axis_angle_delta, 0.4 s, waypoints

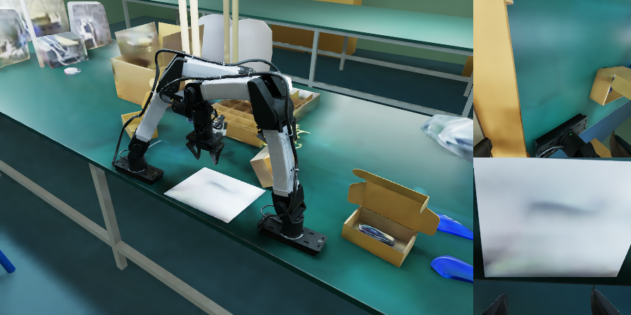R 44 21 142, 6 -2 -100, 3 -100 2, 63. L 248 -154 160, -3 -59 -80, 2 -80 59, 92. Camera -732 -579 785, 71 44 -55, 53 -85 0

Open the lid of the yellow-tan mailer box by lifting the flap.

right position: 0.1 -0.1 0.0; rotation: -0.42 -0.85 0.32 0.2; gripper: 6.2
left position: 0.3 -0.1 0.0; rotation: 0.34 -0.92 0.19 1.4; gripper: 9.2
